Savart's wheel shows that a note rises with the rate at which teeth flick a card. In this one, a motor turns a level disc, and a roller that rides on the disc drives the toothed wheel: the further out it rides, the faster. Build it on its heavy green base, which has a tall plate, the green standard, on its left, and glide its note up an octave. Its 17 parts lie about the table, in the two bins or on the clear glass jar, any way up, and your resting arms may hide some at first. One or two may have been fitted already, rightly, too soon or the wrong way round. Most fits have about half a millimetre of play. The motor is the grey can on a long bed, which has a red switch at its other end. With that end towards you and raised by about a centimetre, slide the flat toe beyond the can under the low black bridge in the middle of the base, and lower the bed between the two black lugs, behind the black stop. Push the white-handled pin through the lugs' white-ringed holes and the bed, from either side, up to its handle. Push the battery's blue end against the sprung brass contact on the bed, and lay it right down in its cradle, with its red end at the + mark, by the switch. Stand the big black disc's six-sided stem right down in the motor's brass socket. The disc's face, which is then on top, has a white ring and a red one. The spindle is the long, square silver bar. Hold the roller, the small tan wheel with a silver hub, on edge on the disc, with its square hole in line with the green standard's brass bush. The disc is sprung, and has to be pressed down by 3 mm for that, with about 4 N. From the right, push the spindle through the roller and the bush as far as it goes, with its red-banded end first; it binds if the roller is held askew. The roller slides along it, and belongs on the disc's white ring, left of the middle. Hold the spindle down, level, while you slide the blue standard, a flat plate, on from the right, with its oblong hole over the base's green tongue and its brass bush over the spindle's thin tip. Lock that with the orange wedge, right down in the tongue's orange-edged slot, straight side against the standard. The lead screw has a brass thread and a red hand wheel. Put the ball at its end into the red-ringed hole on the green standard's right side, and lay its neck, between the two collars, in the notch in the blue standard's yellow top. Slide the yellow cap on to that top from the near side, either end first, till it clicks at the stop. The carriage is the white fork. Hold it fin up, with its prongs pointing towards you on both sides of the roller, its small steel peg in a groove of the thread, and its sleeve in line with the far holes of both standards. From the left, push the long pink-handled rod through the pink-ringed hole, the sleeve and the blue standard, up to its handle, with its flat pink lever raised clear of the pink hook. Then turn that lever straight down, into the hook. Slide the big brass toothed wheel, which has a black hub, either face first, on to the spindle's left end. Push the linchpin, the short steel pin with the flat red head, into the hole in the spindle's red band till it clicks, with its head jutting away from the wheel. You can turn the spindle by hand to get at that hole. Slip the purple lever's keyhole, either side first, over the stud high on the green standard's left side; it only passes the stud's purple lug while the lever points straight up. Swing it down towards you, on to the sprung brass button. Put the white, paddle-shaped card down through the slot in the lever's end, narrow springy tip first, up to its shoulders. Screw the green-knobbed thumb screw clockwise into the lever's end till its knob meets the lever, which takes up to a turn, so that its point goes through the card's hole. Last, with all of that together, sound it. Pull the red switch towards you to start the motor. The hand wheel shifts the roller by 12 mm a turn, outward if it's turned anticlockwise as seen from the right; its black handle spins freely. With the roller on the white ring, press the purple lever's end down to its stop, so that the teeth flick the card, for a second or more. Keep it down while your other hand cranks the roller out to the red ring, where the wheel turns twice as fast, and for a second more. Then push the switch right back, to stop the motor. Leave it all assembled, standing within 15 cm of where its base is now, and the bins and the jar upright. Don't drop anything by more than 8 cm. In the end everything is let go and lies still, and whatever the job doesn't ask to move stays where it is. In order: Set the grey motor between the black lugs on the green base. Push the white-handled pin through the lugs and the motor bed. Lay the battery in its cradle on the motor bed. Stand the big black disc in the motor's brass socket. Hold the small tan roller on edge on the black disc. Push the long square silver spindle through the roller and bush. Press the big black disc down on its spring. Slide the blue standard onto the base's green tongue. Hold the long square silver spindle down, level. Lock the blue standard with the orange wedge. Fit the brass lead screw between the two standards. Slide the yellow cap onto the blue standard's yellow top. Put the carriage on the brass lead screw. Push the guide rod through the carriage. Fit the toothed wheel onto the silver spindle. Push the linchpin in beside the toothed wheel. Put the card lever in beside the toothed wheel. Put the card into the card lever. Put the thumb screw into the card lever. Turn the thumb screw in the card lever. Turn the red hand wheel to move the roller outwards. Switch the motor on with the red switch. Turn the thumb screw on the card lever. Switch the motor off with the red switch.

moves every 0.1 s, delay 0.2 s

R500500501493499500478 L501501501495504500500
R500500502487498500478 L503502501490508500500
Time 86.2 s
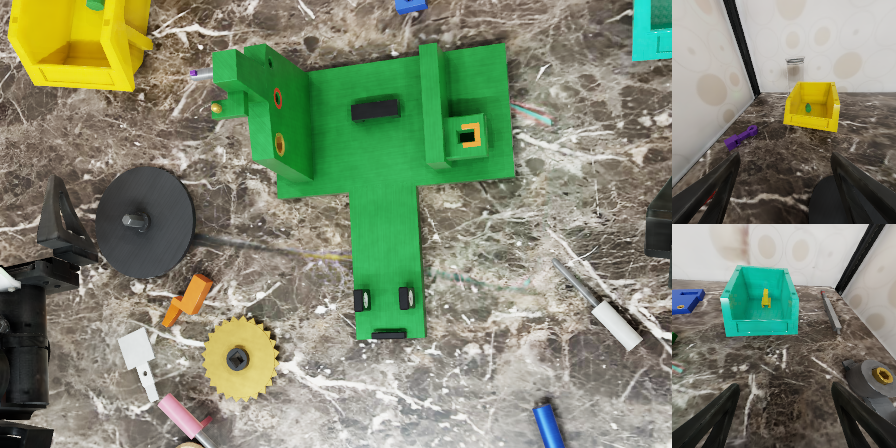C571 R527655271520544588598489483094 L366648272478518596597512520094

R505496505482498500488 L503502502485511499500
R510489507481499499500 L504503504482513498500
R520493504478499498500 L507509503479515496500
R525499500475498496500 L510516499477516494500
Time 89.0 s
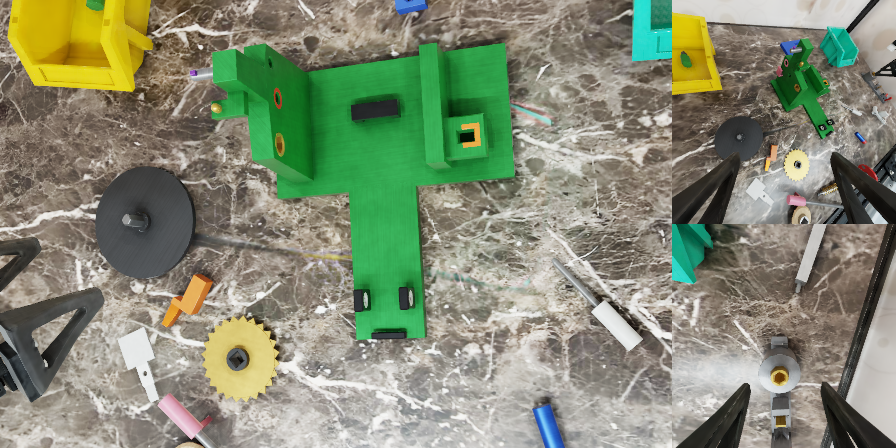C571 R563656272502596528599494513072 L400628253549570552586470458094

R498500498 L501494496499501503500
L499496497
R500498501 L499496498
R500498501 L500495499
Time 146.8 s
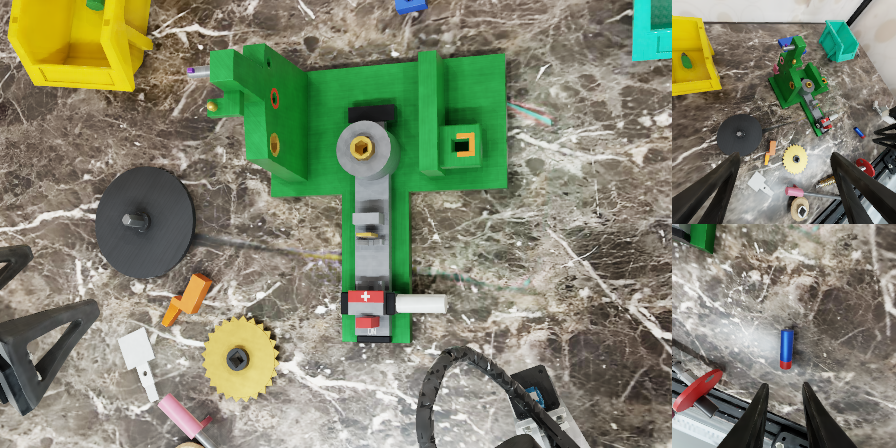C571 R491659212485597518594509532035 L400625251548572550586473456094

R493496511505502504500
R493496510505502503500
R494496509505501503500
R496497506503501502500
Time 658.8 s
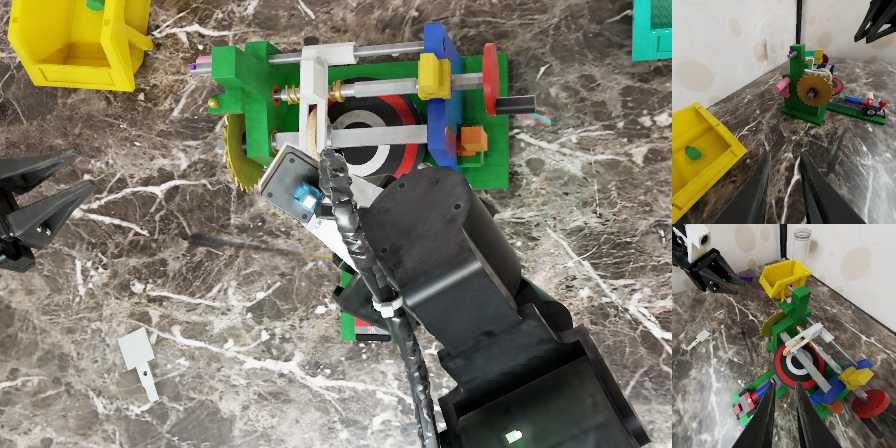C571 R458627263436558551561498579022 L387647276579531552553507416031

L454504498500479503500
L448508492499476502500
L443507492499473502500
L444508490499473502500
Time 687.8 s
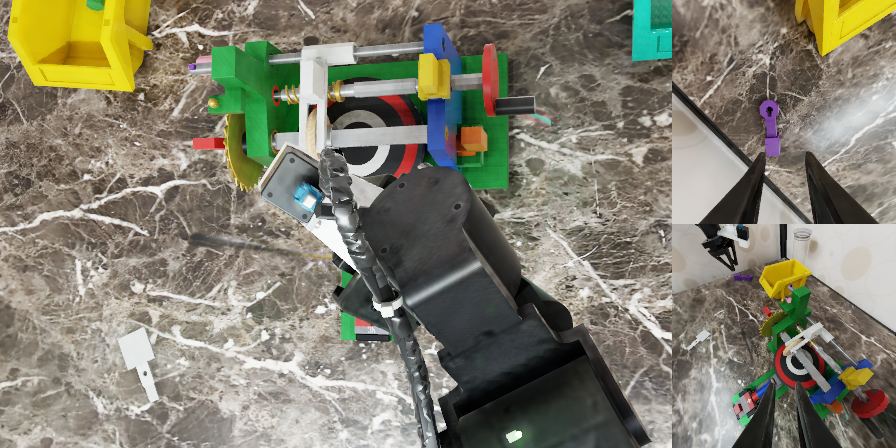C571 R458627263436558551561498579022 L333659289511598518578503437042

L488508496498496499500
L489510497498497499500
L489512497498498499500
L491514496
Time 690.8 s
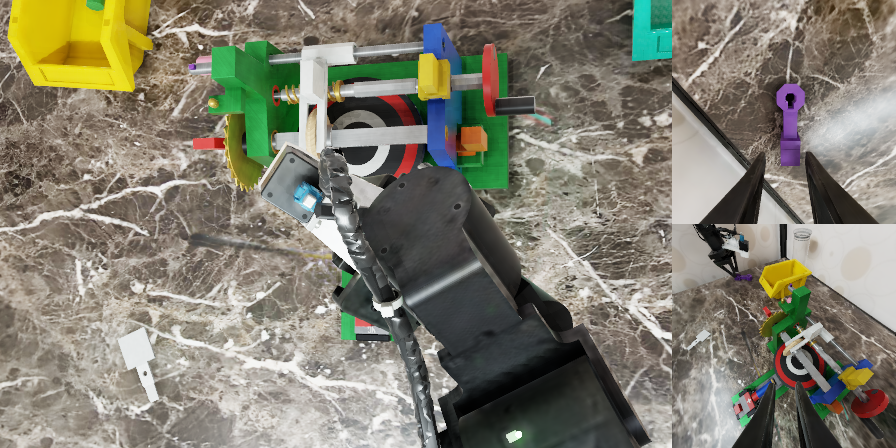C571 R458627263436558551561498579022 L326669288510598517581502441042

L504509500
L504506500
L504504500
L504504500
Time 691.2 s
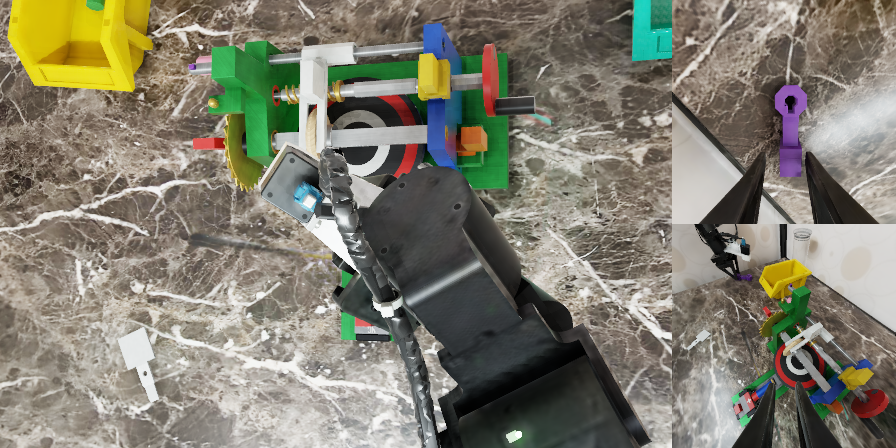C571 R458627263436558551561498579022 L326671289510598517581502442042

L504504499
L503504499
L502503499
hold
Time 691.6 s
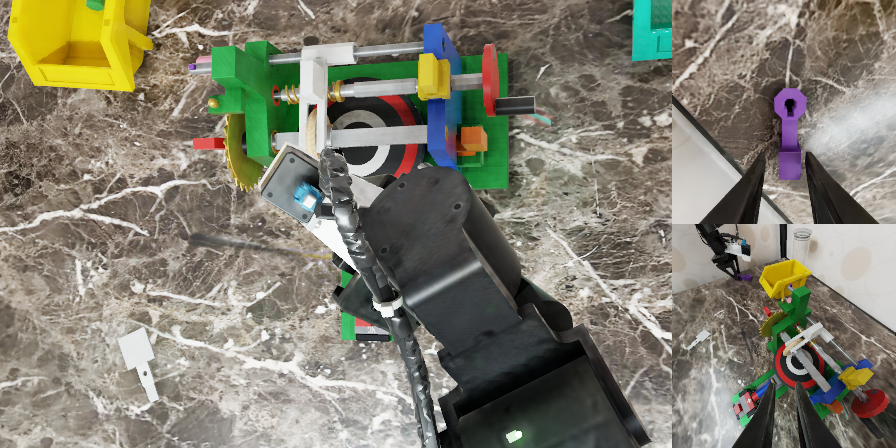C571 R458627263436558551561498579022 L327672289510598517581502442042

hold
hold
L500500500500500500460
L500500500500500500460
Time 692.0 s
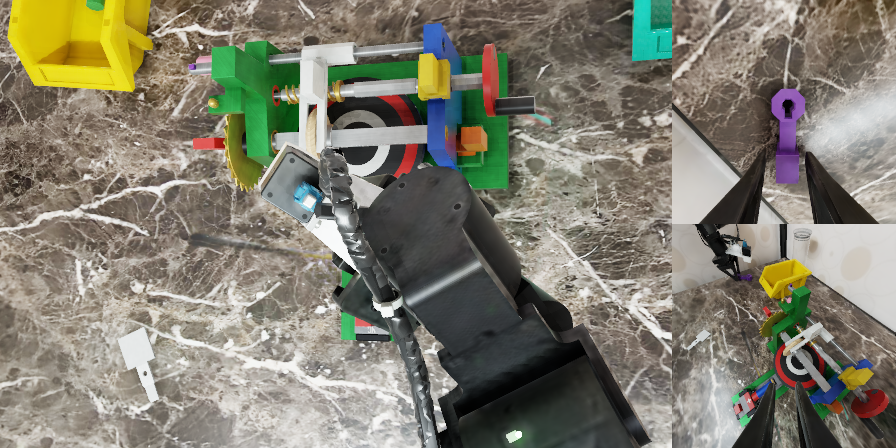C571 R458627263436558551561498579022 L327672289510598516582501443042

L500500500500500500480
L500500500500500500481
L500500500500500500481
L500500500500500500481
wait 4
L500491500
L500482500
L500474500
L500466501
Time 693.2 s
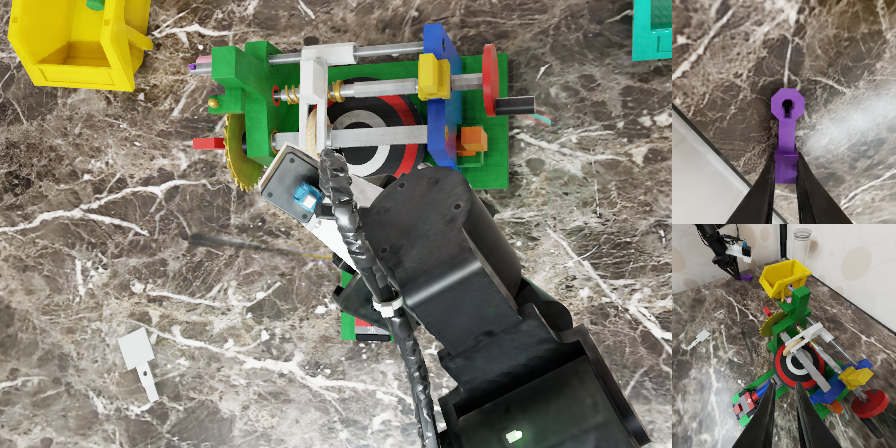C571 R458627263436558551561498579022 L328672288510598516582501443020

L506464504503494497490
L513464506503488493490
L521463508504483489490
L526457513506480487490
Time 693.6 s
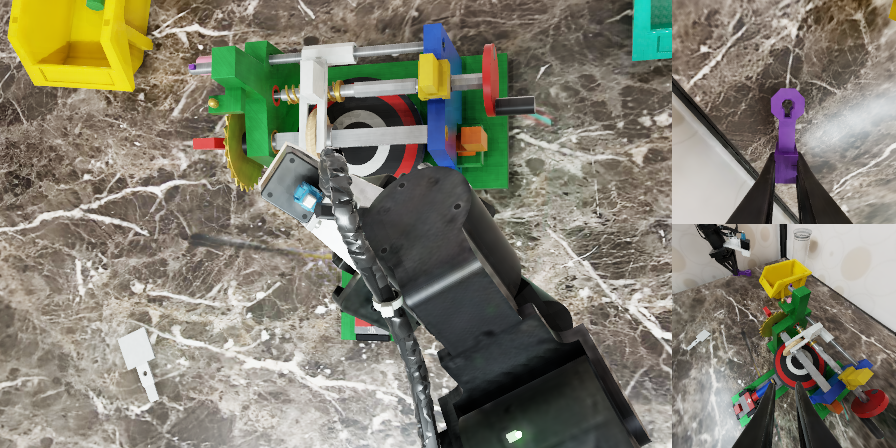C571 R458627263436558551561498579022 L328667289511598515584499446020

L531455515506479486490
L533452514506479485490
L535449514505479485490
L536449513505479484490
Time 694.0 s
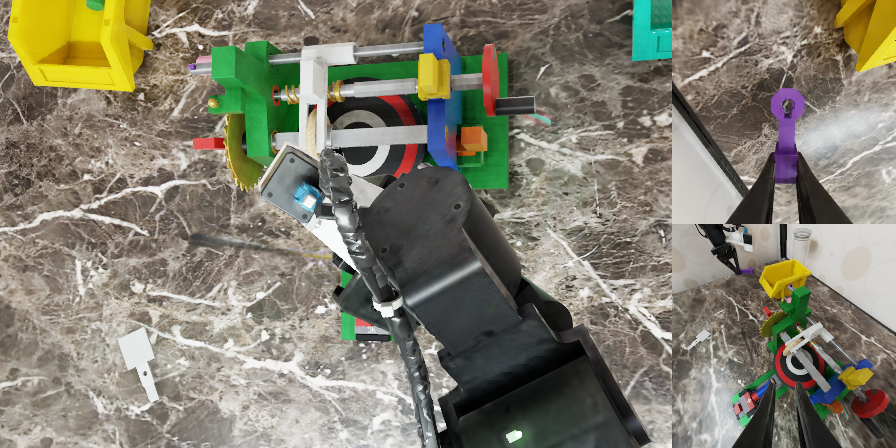C571 R458627263436558551561498579022 L336664291519597516592488463020

L538451512503479483490
L539453510502480483490
L540455509500480482490
L540455508500481482490
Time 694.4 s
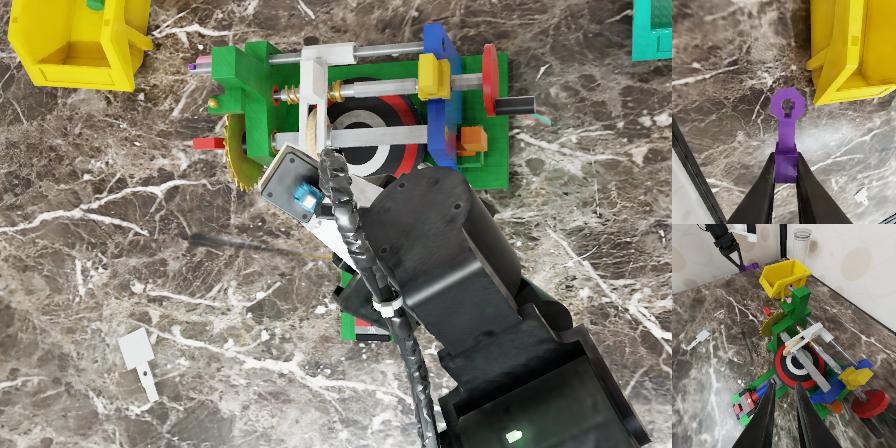C571 R458627263436558551561498579022 L345658293527594518595477480020

L540455506499481482490
L540455505498481482490
L539455505497482482490
L539456505496483482490
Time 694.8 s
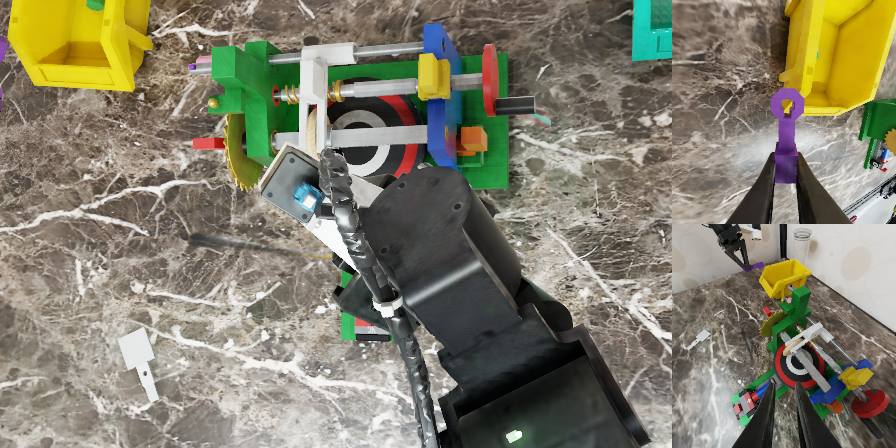C571 R458627263436558551561498579022 L358654294539590517592460502020

L539457503495483482490
L538460501494484482490
L528466500496488486490
L524465500497489487490
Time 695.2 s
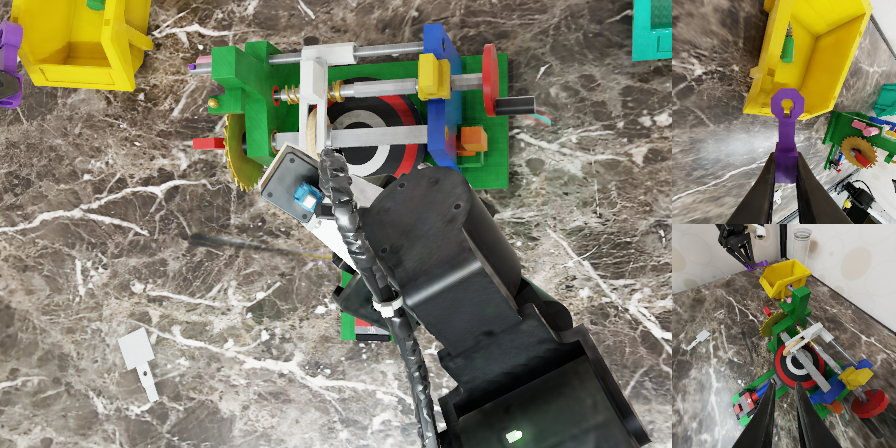C571 R458627263436558551561498579022 L368649295548586516584450519020

L521466501498490488490
L521467501498490489490
L518468501500493491490
L517469500500494492490
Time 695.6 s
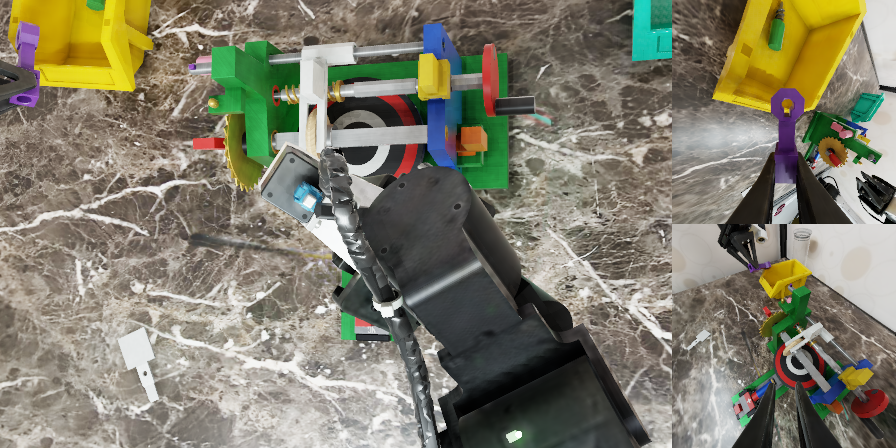C571 R458627263436558551561498579022 L375647294555582514575443535020

L514469500501495493490
L513469500501495493490
L513469500501496493490
L514469500501496493490
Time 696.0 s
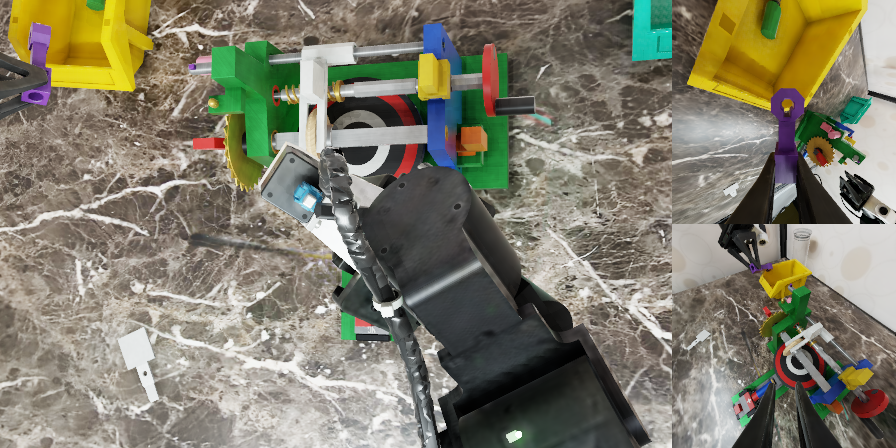C571 R458627263436558551561498579022 L379645294559580513570442542020

L514470500501496493490
L512474500501497494490
L509475499503498495490
L506476500504499496490
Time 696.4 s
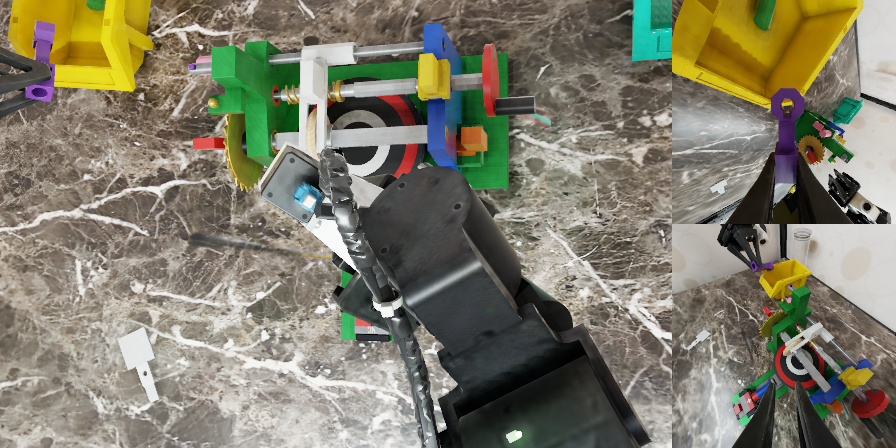C571 R458627263436558551561498579022 L382643294561578512566441547020

L504477500504500497490
L504477500505500497490
L503477500505500497490
L503480499505500498490
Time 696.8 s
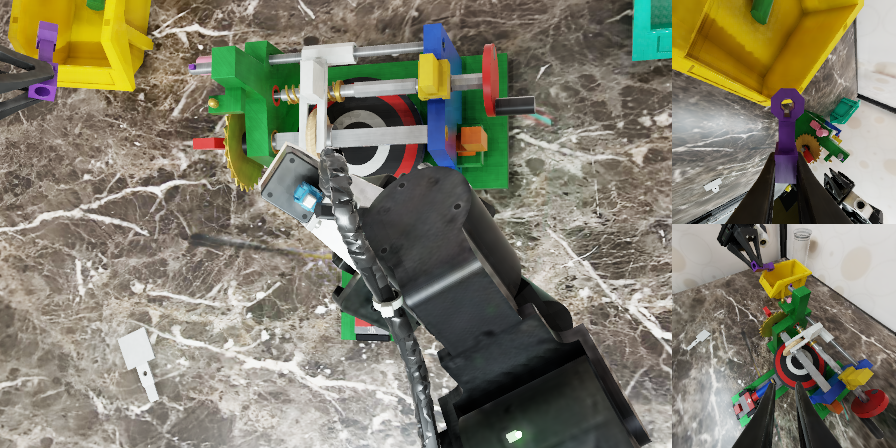C571 R458627263436558551561498579022 L383642294562577513564440548020

L502482499504500499490
L501487500503500500490
L500494500
hold
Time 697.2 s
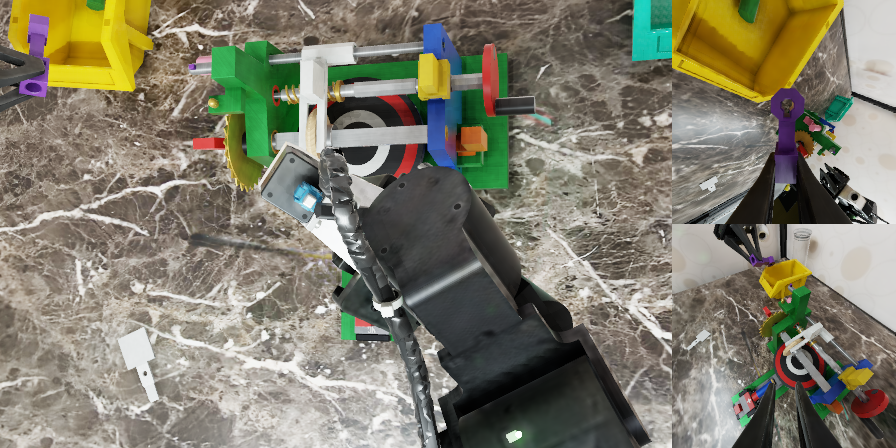C571 R458627263436558551561498579022 L384638294564575515563438546020

L499504500
L499504500
L499504500
L499503500
L499504500
L499503500
L499503500
L499503500
L500503500
L509500500495497496490
L517497499490493491490
L525493499486491487490
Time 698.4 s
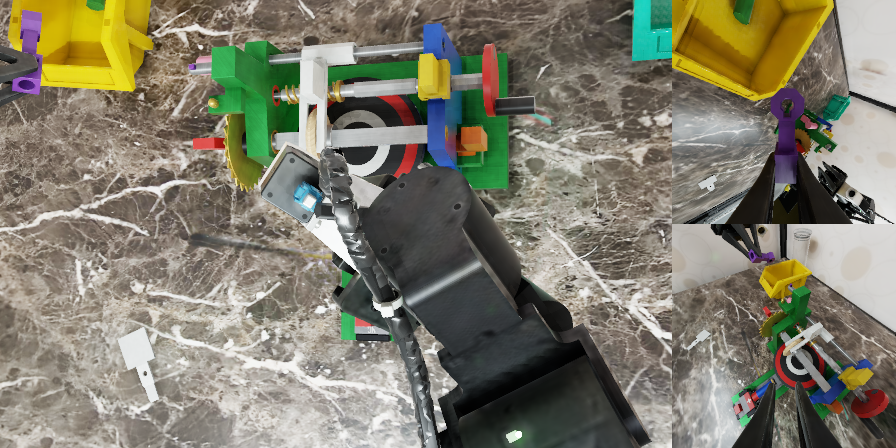C571 R458627263436558551561498579022 L384637294564575516563437546020

L531491499484490485490
L532490499483489484490
L530493499481489483490
L528493499480489483490
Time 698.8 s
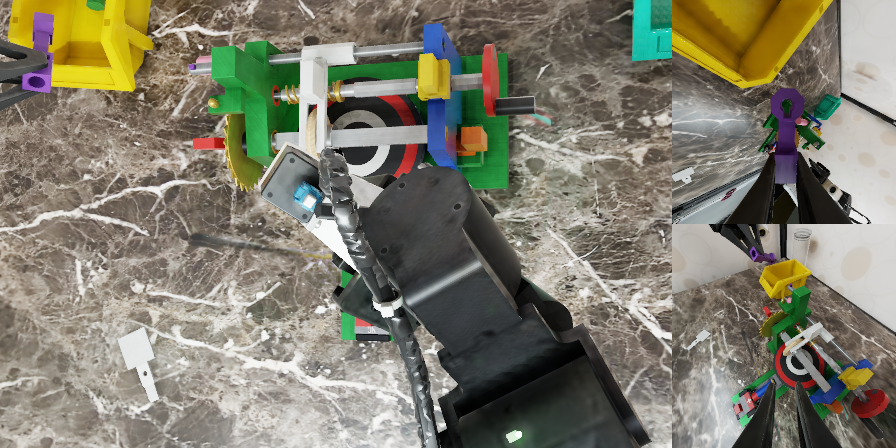C571 R458627263436558551561498579022 L391633293570570513552438559020

L527493499479489483490
L526493499478489483490
L526493499477490483490
L525493499477490483490
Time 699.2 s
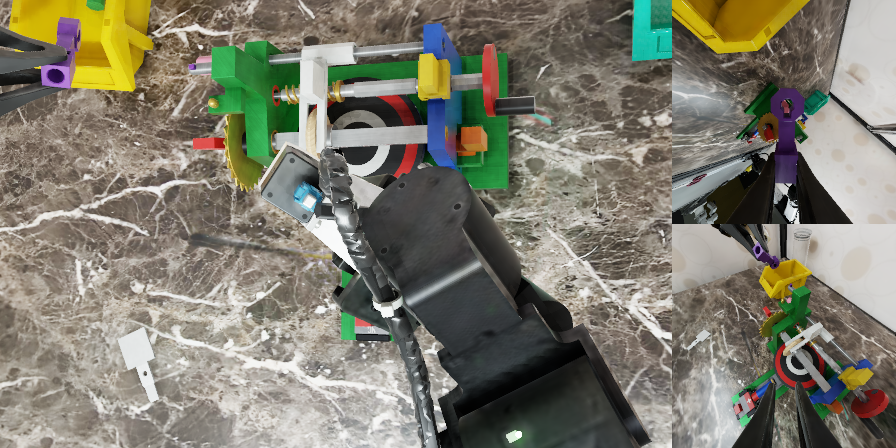C571 R458627263436558551561498579022 L398630292577563510539442572020

L525493499477491483490
L524493498476491483490
L524493498476492483490
L522492499475492484490
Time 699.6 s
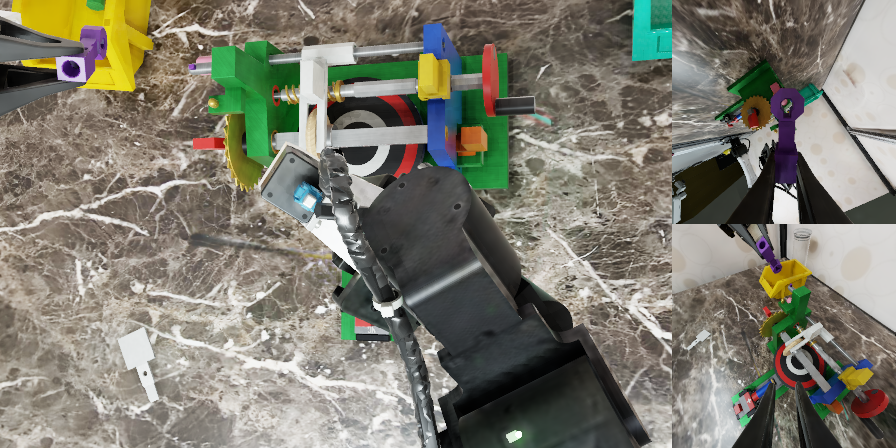C571 R458627263436558551561498579022 L405626291584555506525453585020

L521491500475492484490
L520491500475493484490
L519491499475494483490
L518491500474494483490
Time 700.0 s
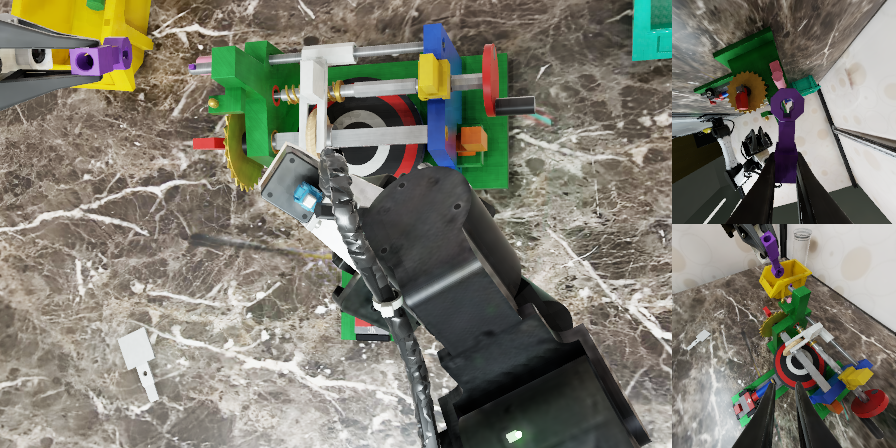C571 R458627263436558551561498579022 L412622290590544503512471595020

L517491500474495483490
L515495500478497484490
L513499500483498486490
L512502500488499489490
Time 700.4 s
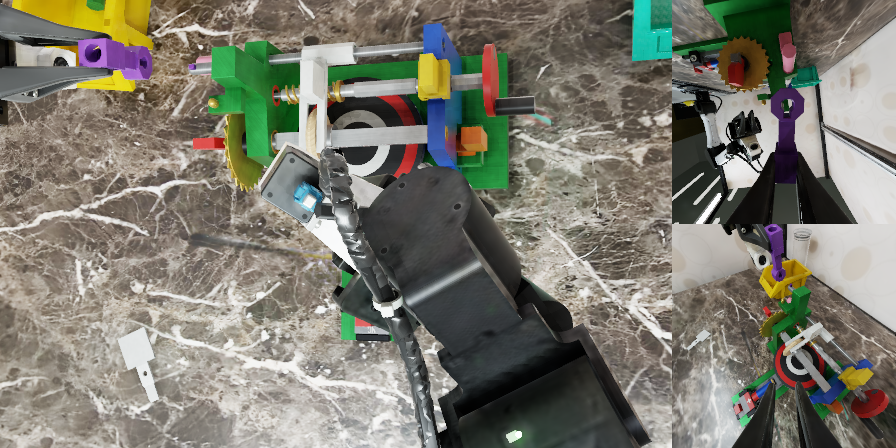C571 R458627263436558551561498579022 L415619290594534500505487599020

L512503500491499492490
L513502501494500495490
L513498501497500496490
L513493500499500496490
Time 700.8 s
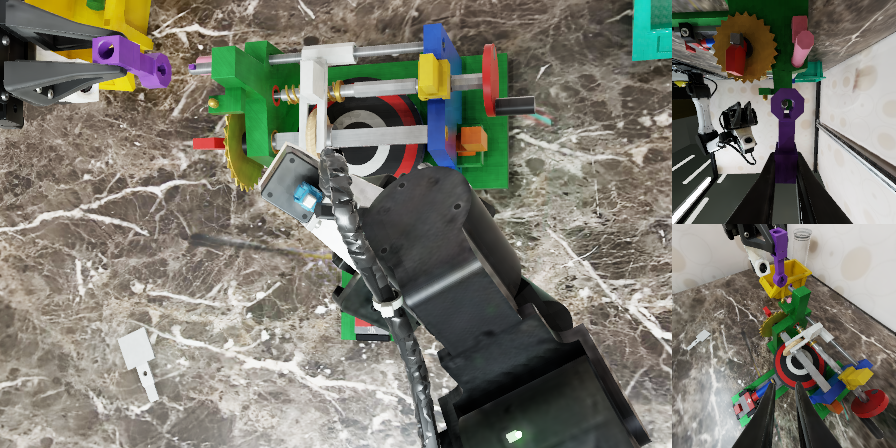C571 R458627263436558551561498579022 L418620290596527498503497600020

L512493499499500496490
L509489499500500496490
L506486499502500496490
L504487498501500497490
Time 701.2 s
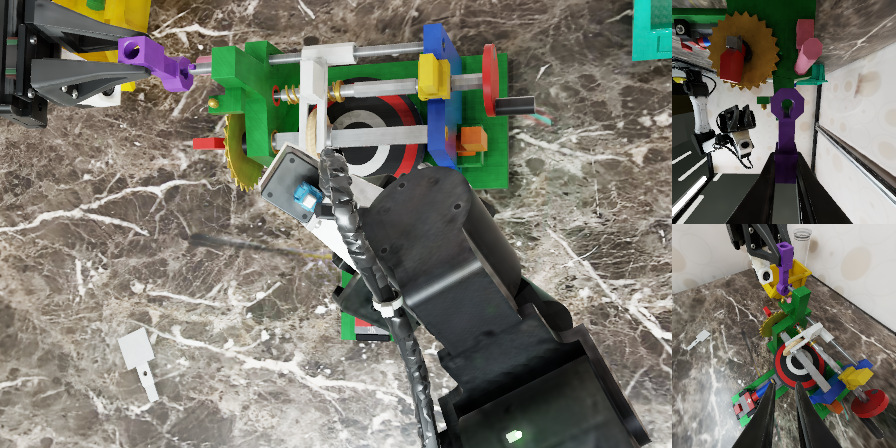C571 R458627263436558551561498579022 L422622290596527497503501600020

L503488496501500497490
L503488496500500497490
L503489496501501497490
L503489497501501497490
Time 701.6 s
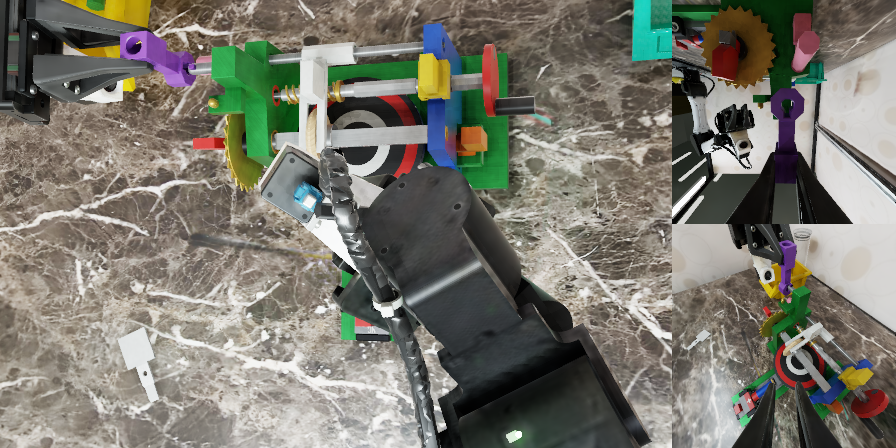C571 R458627263436558551561498579022 L422622291596527498502500600020

L502493498
L501495498
L500496499
L500497499
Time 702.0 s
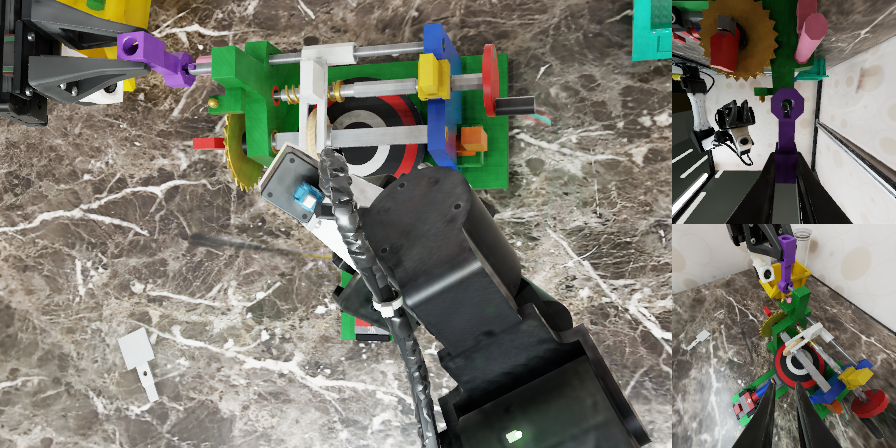C571 R458627263436558551561498579022 L423620290597524497503500600020

L500498500
hold
hold
hold
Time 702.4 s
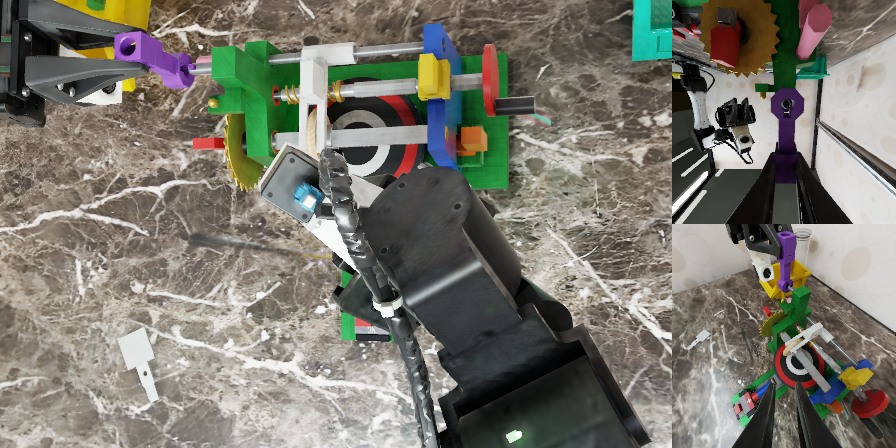C571 R458627263436558551561498579022 L423619290597524497503500600020

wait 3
L501500500
L502499500499501500490
L503498500
L504499500498502500490
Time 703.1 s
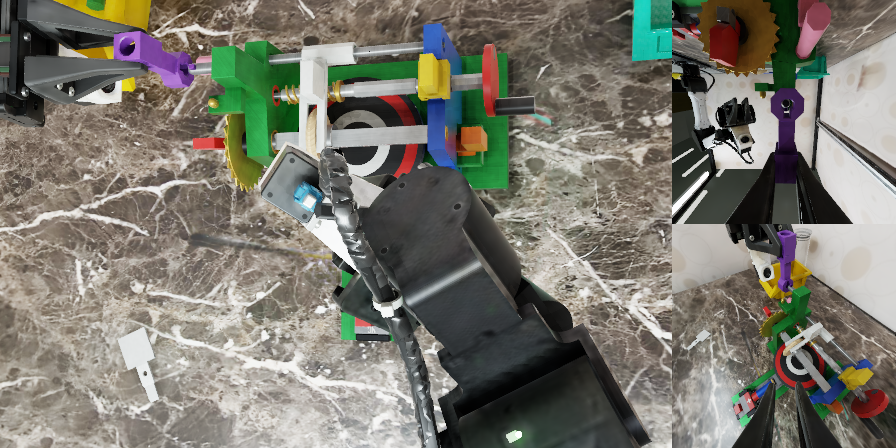C571 R458627263436558551561498579022 L423619290597524497503499600020

L503507500496501500490
L502512501495501500490
L500518502493500500490
L500518503494500500490
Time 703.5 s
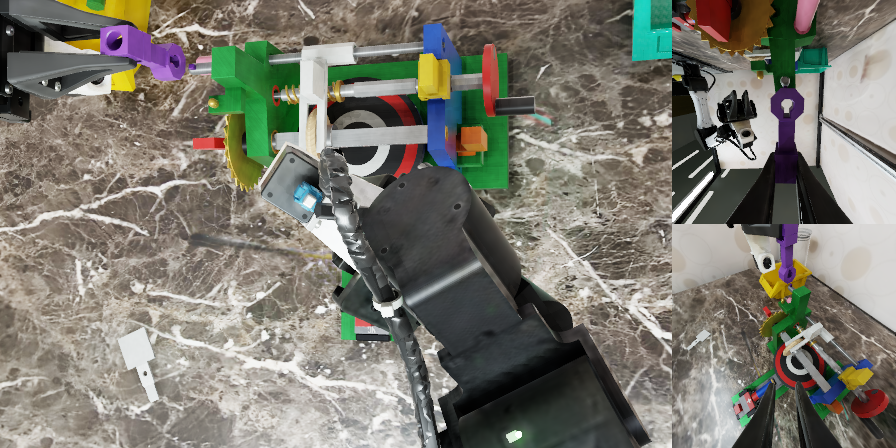C571 R458627263436558551561498579022 L424614289597524497505496600020

L500518504494500500490
L500518504495500500490
L500517504495500500490
L500514503497500501490
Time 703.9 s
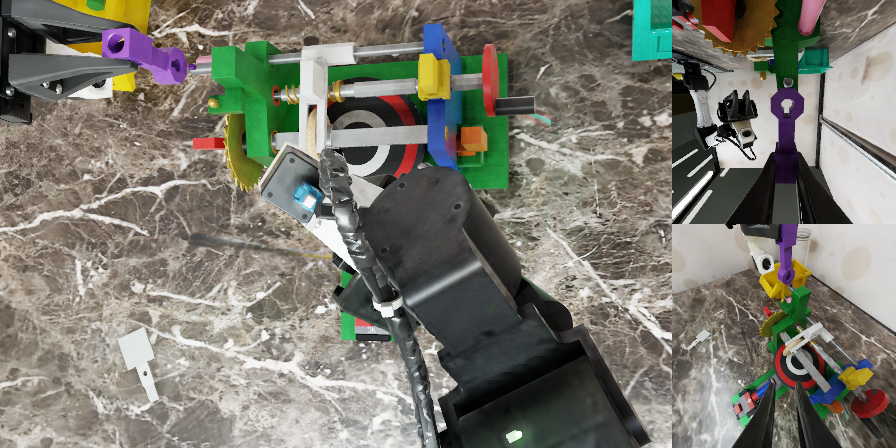C571 R458627263436558551561498579022 L424614289597523496505498600020

L500514502497500502490
L500514502498500503490
L500514501498500503490
L500513501498500504490
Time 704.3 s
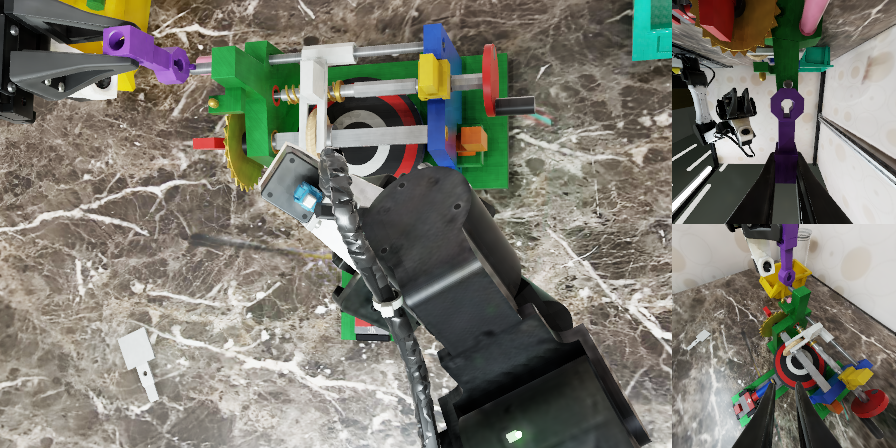C571 R458627263436558551561498579022 L424614290598520496504499600020

L501513501499500504490
L501513501499500504490
L501513501499500504490
L501513501499500504490
L501512501499500504490
L501512501499500504490
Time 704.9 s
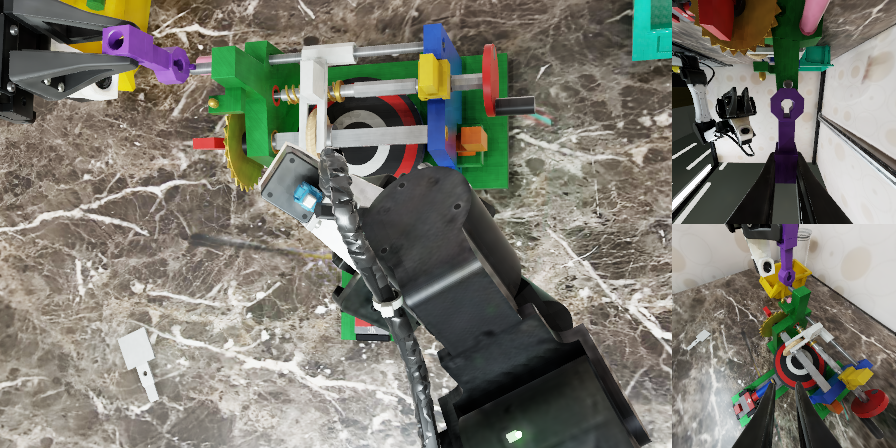C571 R458627263436558551561498579022 L424614290598520496504500600020

L501512501499500504490
L501512501499501504490
L501512501499500504490
L501512501499500504490
L501513500499500504490
L501512500500501505490
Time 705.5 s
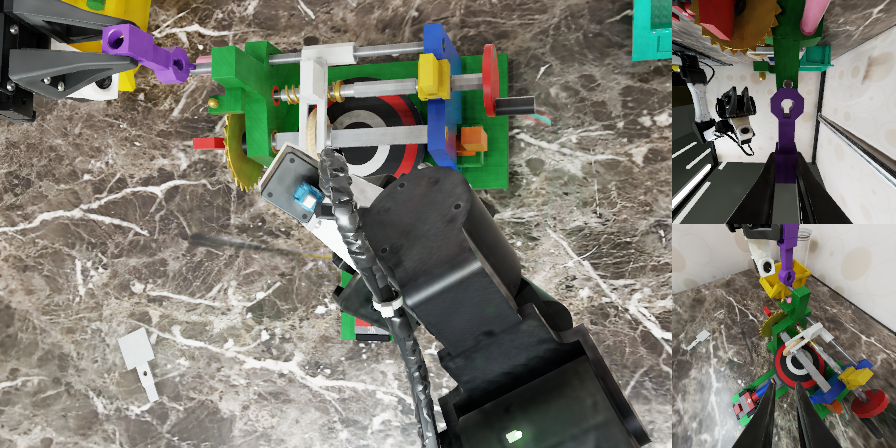C571 R458627263436558551561498579022 L423614290598519496504501600020

L502512500500501505490
L502512500500501505490
L502512500500500505490
L502512500500500505490
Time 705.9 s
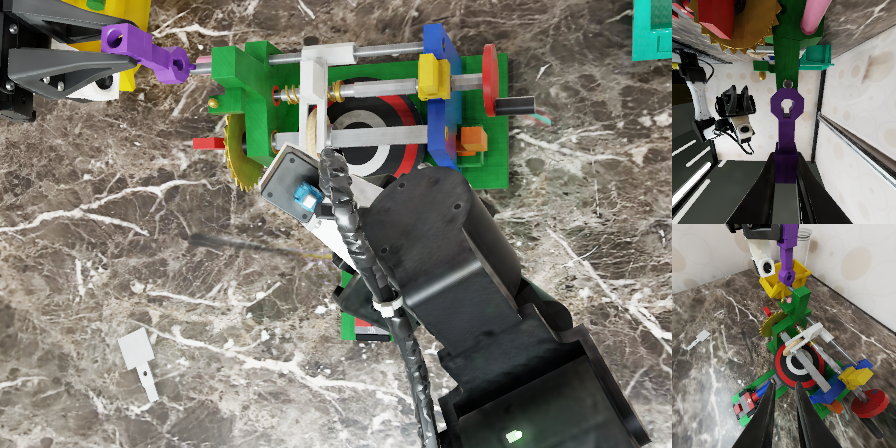C571 R458627263436558551561498579022 L423614290598518496504501600020

L499512501500500506490
L497512502501499507490
L496512502501499507490
L496512502501499507490
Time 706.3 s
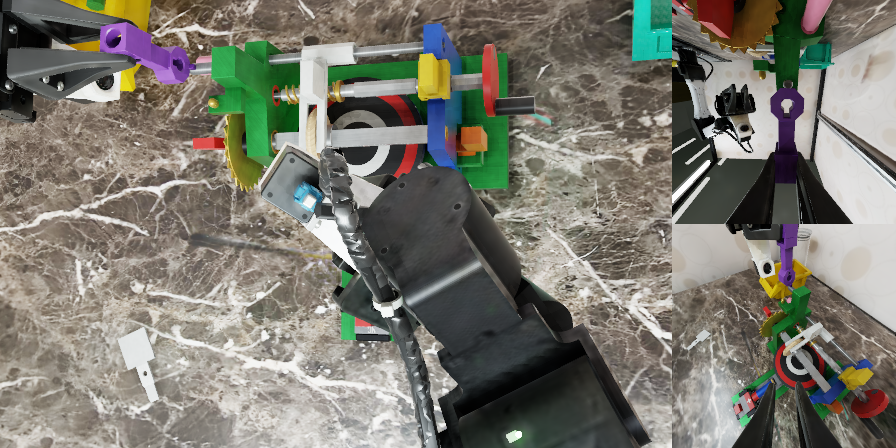C571 R458627263436558551561498579022 L423614290598517496504501600020

L496512502501499507490
L496512502501499507490
L496512502501499507490
L496512502501499507490
L496512502501499507490
L496512502501499507490
L496512502501499507490
L496512502501499507490
L496512502501499507490
L496512502501499507490
L496512502501499507490
L496512502501499507490
L496512502501499507490
L496512502501499507490
L496512502501499507490
L496512502501499507490
L496512502501499507490
L494511503501499506490
L491510504501498506490
L490510504501498505490
L490510504501498505490
L492510504501498505490
L492510504500498505490
L492510504500498505490
L493510503500498505490
L493510503500498505490
L493510503500498505490
L496505502500499504490
L500485500502500497490
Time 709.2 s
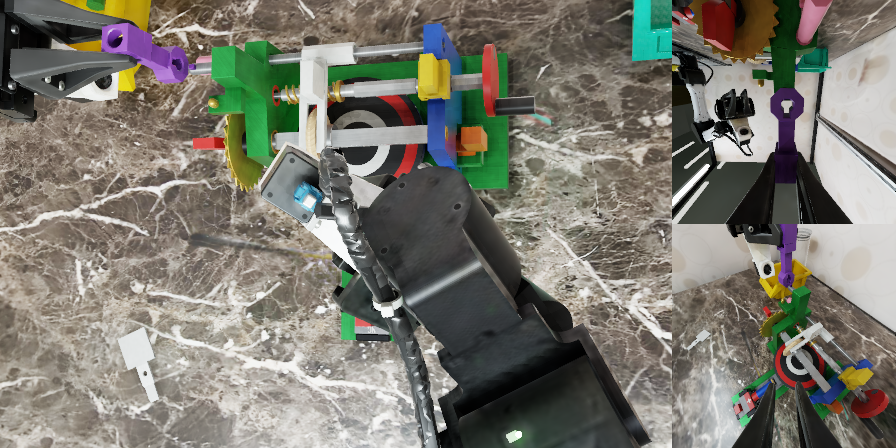C571 R458627263436558551561498579022 L421621291597525497503502600020

L502475498503500494490
L502474497503500493490
L502477496502500493490
L502478496502500493490
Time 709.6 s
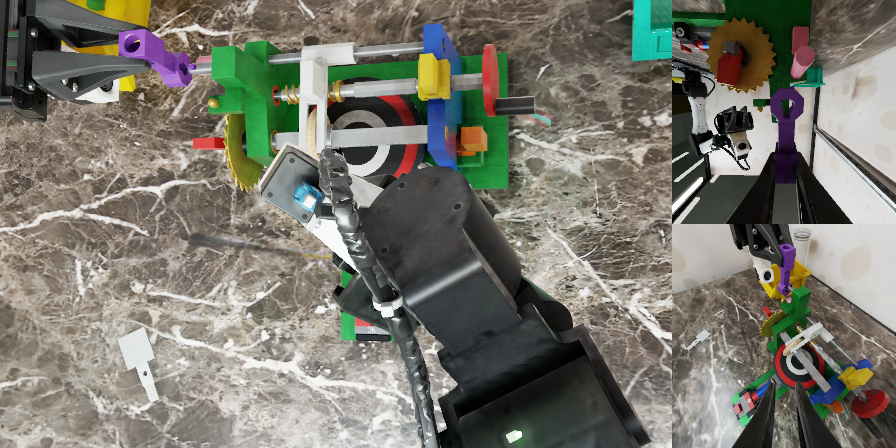C571 R458627263436558551561498579022 L421623292596528497502502600020

L502480496502500494490
L502483497502501496490
L501489498
L501497499
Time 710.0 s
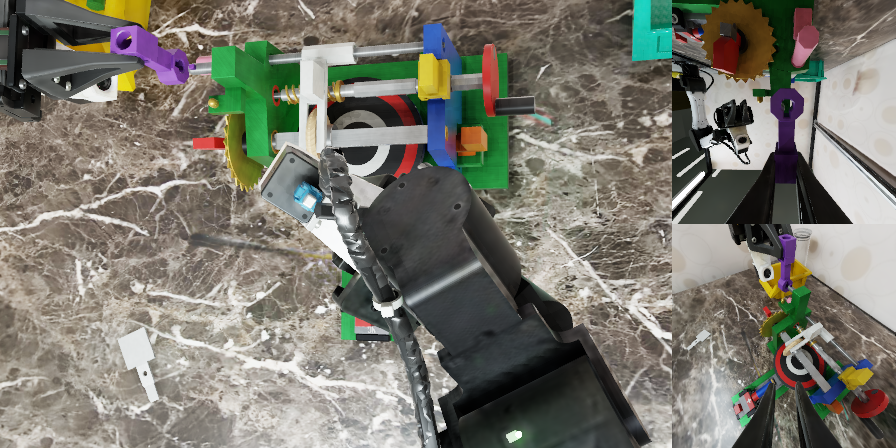C571 R458627263436558551561498579022 L421619291597523498502501600020

L500504500
L500507500
L500507500
L500507501
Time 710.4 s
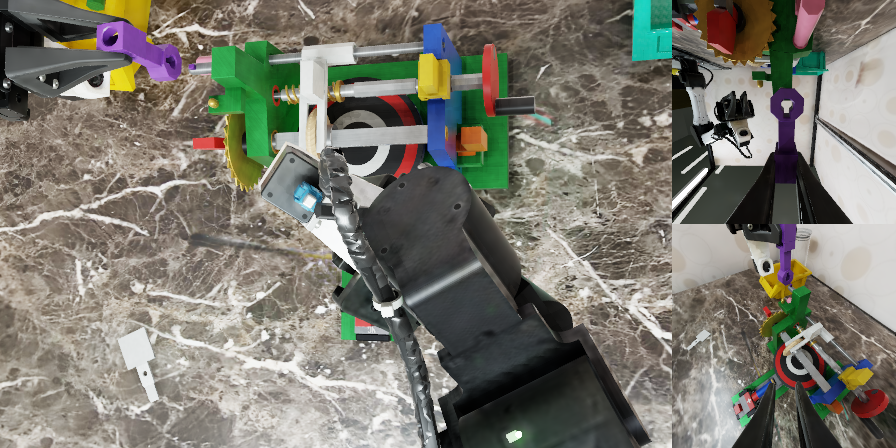C571 R458627263436558551561498579022 L421616291598522497503500600020

L500507501
L500506501
L500506502
L500506502
